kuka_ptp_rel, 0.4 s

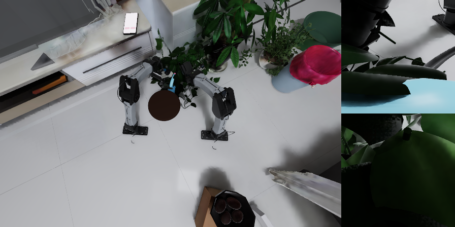R joints 34 113 88 -38 30 71, 439 -118 110, 60 -20 -78, -61 -74 -28, 15. L joints -19 126 101 -65 71 91, 352 24 152, -29 -90 -33, -95 32 -3, 91. Camera -76 -12 882, 26 6 -97, 7 -100 -4

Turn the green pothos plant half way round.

R: PTP_REL {A1 -5.05, A2 -1.87, A3 -3.56, A4 7.68, A5 -10.72, A6 -17.42}
R: GRIP(0.0)
L: PTP_REL {A1 -0.12, A2 -5.85, A3 -9.80, A4 15.96, A5 -0.41, A6 -12.35}
L: GRIP(92.2)
